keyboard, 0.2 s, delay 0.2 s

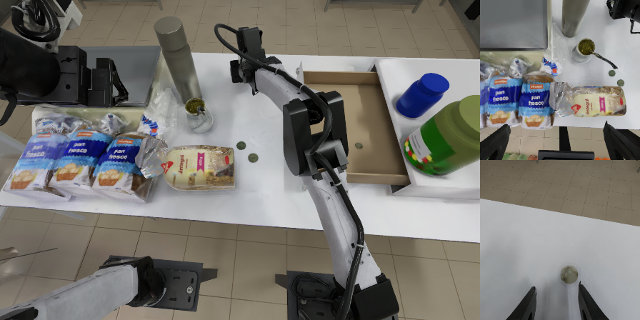R -10 529 605, -19 62 76, 98 6 20, 39. L -240 253 244, 3 88 47, 100 -1 -6, 92. Camera 566, -3 90 44, 100 3 0

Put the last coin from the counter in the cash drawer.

R> f5 w2 q1 x1
